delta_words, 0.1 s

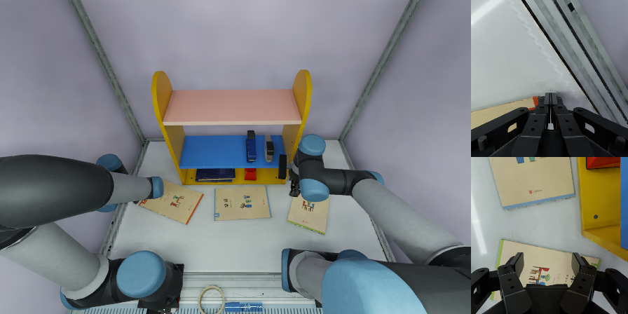R 229 755 469, 0 99 11, 14 -11 98, 62. L -469 869 469, -5 100 3, -82 -6 58, 1. Camera 898, -1 77 64, 100 1 0

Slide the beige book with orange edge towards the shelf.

R right 0 open 1 L right 6 down 5 near 5 tipaway 0 close 1
